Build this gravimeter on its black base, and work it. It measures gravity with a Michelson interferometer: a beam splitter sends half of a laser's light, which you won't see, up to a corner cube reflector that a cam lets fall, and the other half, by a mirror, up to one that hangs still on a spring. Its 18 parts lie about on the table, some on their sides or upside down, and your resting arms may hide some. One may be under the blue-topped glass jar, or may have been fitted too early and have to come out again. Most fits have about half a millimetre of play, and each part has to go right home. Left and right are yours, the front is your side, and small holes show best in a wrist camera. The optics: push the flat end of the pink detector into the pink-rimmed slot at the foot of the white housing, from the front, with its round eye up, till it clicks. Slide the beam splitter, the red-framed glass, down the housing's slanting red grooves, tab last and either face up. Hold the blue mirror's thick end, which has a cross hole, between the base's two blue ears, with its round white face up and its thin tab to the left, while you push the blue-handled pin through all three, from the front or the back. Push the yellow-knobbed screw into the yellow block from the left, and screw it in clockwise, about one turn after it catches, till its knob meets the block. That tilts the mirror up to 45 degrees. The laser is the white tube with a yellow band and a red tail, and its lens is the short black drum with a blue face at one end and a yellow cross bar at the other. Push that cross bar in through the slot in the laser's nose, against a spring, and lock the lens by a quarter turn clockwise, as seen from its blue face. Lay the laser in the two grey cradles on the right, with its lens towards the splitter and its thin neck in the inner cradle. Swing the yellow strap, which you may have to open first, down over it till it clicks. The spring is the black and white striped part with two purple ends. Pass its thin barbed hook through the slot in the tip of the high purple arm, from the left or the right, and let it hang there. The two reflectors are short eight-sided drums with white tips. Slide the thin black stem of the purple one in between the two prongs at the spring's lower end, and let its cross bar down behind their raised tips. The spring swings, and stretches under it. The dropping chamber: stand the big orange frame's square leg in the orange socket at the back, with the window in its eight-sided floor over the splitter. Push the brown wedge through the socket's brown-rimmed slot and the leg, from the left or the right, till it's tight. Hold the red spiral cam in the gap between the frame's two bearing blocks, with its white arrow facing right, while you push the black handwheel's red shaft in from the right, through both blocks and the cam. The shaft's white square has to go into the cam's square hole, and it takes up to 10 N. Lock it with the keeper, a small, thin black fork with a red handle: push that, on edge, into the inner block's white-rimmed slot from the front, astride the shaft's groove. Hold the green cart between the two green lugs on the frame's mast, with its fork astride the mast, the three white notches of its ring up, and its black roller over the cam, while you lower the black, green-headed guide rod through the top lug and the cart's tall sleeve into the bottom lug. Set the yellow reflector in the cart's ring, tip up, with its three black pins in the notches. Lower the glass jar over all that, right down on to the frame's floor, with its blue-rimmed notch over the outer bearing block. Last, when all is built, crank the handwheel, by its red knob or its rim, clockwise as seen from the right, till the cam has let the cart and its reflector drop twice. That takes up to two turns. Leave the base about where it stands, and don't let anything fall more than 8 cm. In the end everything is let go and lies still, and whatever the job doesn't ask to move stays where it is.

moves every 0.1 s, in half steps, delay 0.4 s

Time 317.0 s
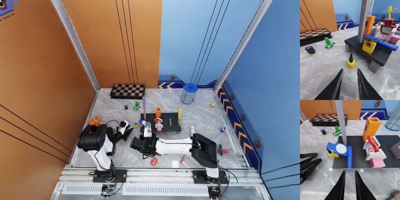C550 R496699349501553585600499499022 L466711364567526570572500431033

L508516524497490501500
L504514519497492501500
L504512515497494501500
L507518512
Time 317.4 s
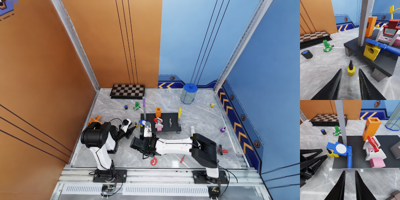C550 R496699349501553585600499499022 L470711368566525571573502431038

L510520509
L510520509496498499500
L508516510
L502514508
